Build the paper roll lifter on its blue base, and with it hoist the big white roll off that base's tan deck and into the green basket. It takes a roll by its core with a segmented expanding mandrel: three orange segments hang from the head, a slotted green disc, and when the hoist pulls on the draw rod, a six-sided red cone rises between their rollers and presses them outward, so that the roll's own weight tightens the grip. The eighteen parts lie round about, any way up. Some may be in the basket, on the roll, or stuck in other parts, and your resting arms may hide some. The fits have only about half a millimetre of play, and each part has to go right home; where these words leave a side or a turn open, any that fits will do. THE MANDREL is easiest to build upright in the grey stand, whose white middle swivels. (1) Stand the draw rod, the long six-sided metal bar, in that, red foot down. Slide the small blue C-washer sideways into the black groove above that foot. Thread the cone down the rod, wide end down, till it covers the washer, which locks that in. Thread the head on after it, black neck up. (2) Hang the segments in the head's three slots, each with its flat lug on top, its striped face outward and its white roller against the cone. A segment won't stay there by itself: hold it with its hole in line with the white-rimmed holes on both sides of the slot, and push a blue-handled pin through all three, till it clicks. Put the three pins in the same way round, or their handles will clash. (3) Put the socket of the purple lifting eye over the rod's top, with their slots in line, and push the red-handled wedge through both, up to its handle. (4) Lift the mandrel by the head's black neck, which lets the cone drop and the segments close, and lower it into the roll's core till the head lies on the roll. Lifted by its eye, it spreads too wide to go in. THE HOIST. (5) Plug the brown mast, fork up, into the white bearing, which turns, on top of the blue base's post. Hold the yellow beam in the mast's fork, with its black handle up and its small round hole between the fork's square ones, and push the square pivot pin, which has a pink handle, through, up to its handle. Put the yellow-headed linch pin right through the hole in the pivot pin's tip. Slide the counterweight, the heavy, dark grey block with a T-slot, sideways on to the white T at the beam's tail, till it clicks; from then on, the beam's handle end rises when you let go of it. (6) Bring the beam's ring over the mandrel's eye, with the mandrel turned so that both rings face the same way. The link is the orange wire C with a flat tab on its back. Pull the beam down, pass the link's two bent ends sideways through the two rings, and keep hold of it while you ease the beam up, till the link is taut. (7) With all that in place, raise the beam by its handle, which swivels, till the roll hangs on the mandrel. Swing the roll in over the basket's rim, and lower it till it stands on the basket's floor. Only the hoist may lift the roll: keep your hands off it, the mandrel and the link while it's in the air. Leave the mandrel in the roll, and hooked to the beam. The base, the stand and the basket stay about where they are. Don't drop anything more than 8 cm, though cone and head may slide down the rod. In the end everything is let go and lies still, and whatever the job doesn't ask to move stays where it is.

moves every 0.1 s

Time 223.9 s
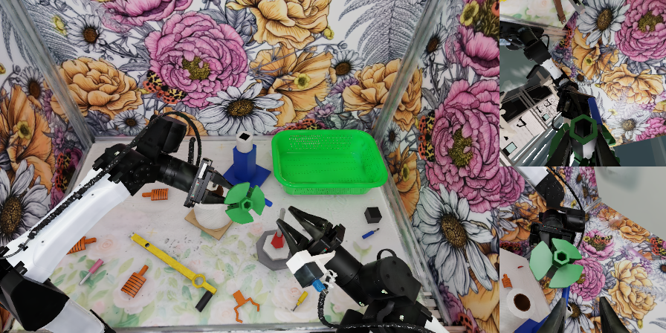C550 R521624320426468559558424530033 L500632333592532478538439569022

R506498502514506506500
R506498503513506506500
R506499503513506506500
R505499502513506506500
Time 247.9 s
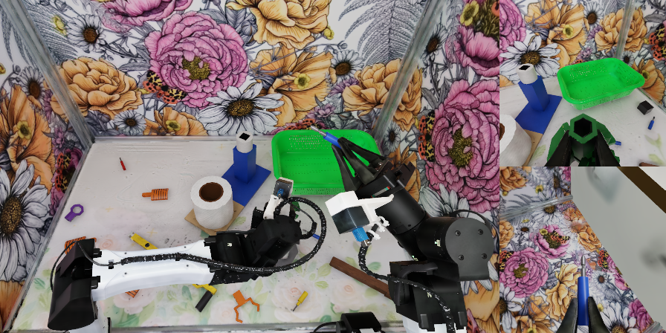C550 R538583327436458564549413492011 L526652347531526591594501467022

L500498500
L500498500
L500498500
L500498500
L499497501
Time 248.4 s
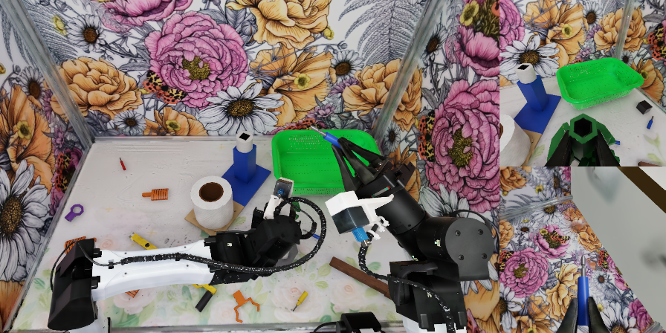C550 R538583327436458564549413492011 L526652347532526591594500467022

L499497501
L499497501
L499497501
L499497501
L499497500
L499497500
L499498500
L499497500
L499498500
L499498500
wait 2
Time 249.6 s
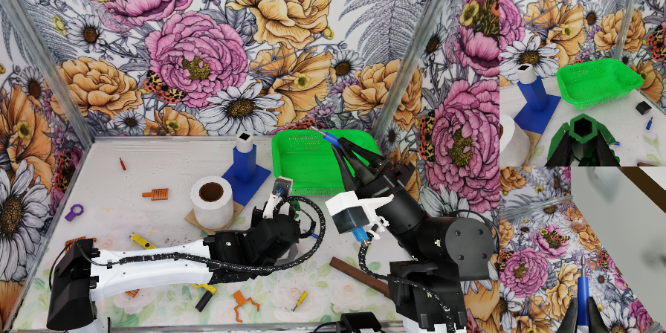C550 R538583327436458564549413492011 L526652347532526591594500467022

hold
L501501500
L501503500501499499490
L501505501
L501507501
L500509500
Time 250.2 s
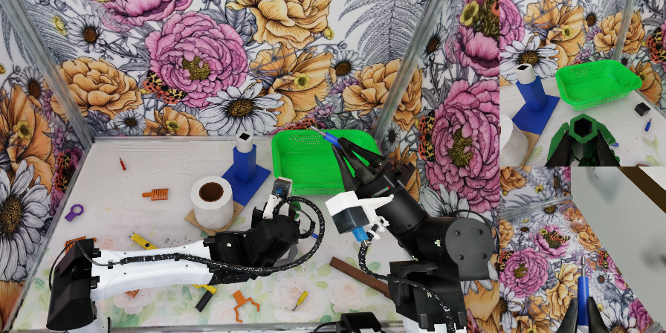C550 R538583327436458564549413492011 L526652347533525591594498467022

L500510500
L500512499500499502490
L501512498500500503490
L501511498500500503490
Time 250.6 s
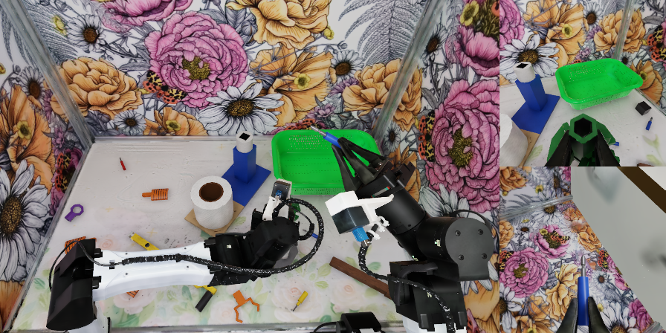C550 R538583327436458565549413492011 L526654347533525591594499467022

L501510498
L501509498
L502507498
L502507498
L502507498
L502506498
L501507499
L501506500
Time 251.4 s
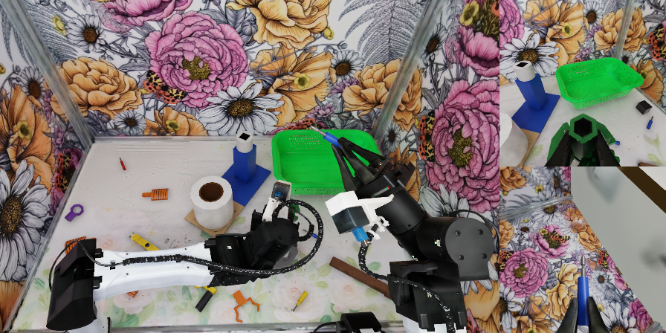C550 R538583327436458565549413492010 L526655347533525591594499467022

L500506500
L501505500
L501505500
L501504500
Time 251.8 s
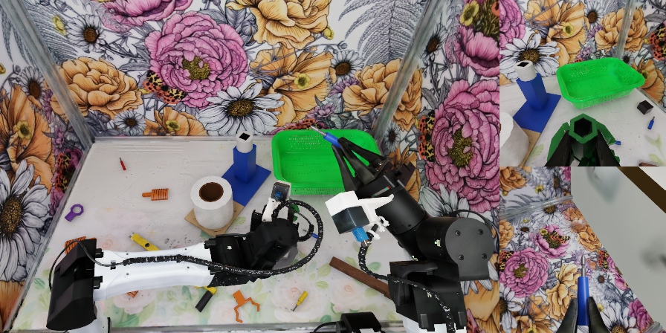C550 R538583327436458565549413492010 L526655347532525591594499467022

L501504500
L502504500
L501504500
L501502499
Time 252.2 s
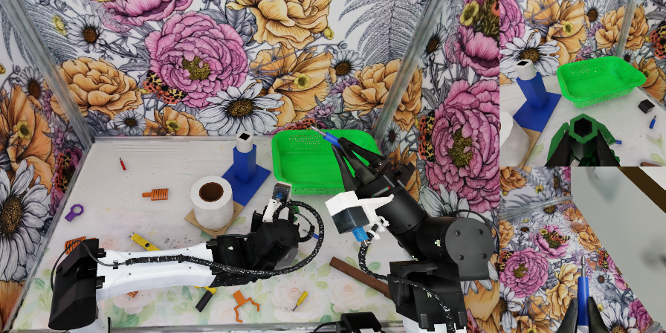C550 R538583327436458565549413492010 L526656347531526591595500467022

hold
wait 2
L500500499500500500514
L500499499500500500513
L500499500500500500511
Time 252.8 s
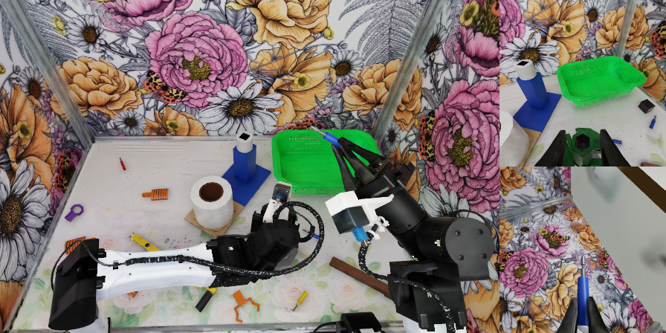C550 R538583327436458565549413492010 L526656347531526591595500468033

hold
hold
hold
hold
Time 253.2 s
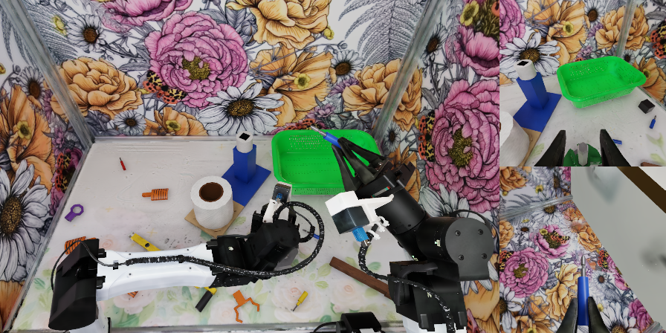C550 R538583327436458565549413492010 L526656347531525591595500468033

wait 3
L490504489498500506500
L480508478497500512500
L478508476497500513500
L468508476494503514540
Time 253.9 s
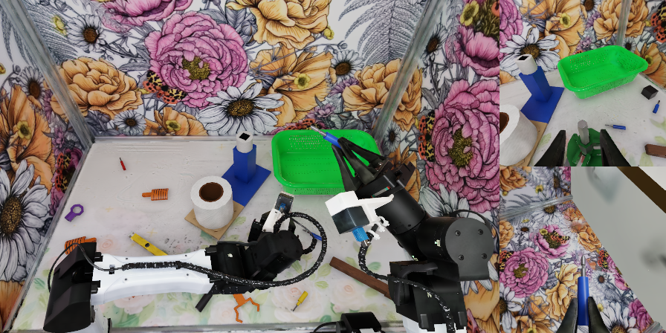C550 R538583327436458565549413492010 L525659342531530590593509465033

L459508479491505514540
L463507485491504511521
L462509491491503511500
L460514498491501512500
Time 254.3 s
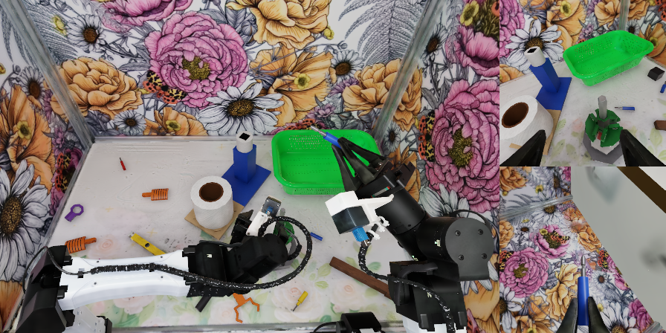C550 R538583327436458565549413492010 L514660337530540587590518461073

L452520502490500515500
L457515504491499512500
L456513502491499511500
L454515498490499512500
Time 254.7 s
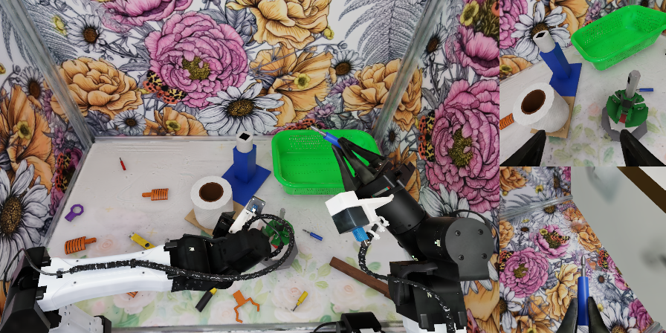C550 R539583327436458565549413492010 L503663338524549584588525460073

L449519497489500513500
L458516497491499511500
L458517495490499511500
L457518493489500512500
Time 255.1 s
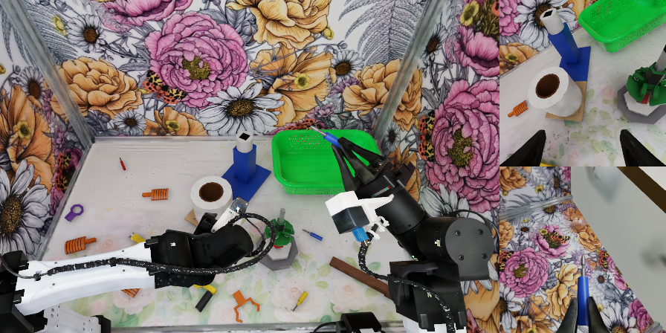C550 R539583327436458565549413492010 L492667338518557580586531459073

L449522492488499513500
L458517493490499510500
L459517491489500511500
L458520490488500512500
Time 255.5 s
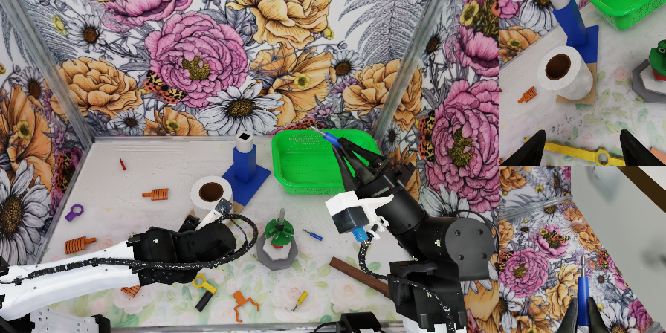C550 R539583327436458565549413492010 L482670337513564576584534458073

L451524489486499513500
L447525487485499514500
L448525486484498514500
L452525485484499513500
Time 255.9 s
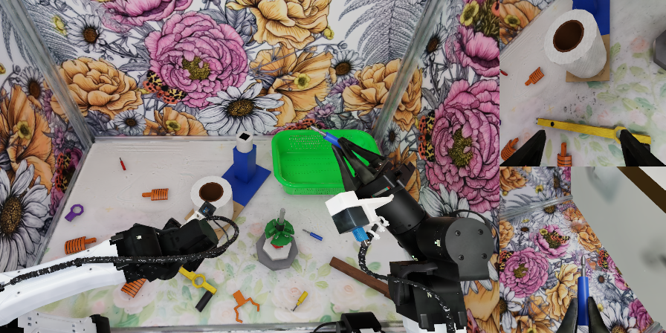C550 R539583327436458565549413492010 L467676335503574567581538455073

L453527483482498513500
L452528481480498513500
L459523483483498511500
L459524481480498511500
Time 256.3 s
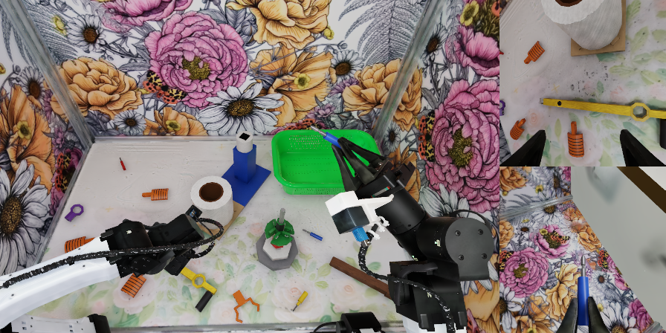C550 R539583327436458565549413492010 L456682332493583555579539452073

L458526479478498511500
L456529478475497511500
L458530476473497510500
L466524479472497506500
